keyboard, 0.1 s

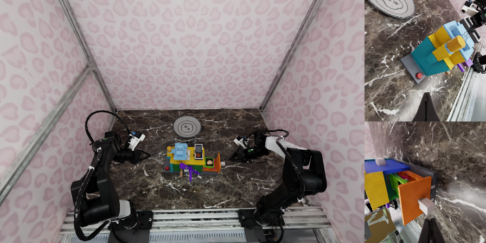R 267 790 412, -75 67 4, 67 75 1, 0. L -175 707 389, 78 57 25, 60 -56 -57, 0. Camera 874, 0 75 66, 100 0 0

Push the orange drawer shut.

R> d3 f4 s3 k1 e1
